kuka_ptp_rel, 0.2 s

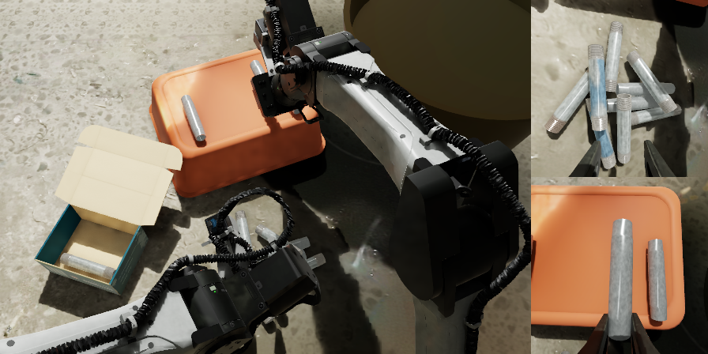R joints 22 120 107 -44 0 0, 497 -23 160, 51 22 -83, 39 -92 0, 20. L joints -61 78 42 -31 -22 -79, 199 8 84, 51 -14 -85, 30 -90 33, 39. Camera 0 4 720, 51 -2 -86, -1 -100 1

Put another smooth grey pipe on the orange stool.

R: PTP_REL {A1 -0.13, A2 -0.04, A3 -0.36, A4 0.33, A5 0.15, A6 -0.11}
R: GRIP(0.0)
L: PTP_REL {A1 -0.03, A2 0.00, A3 0.00, A4 0.00, A5 -0.03, A6 -0.11}
L: GRIP(37.7)
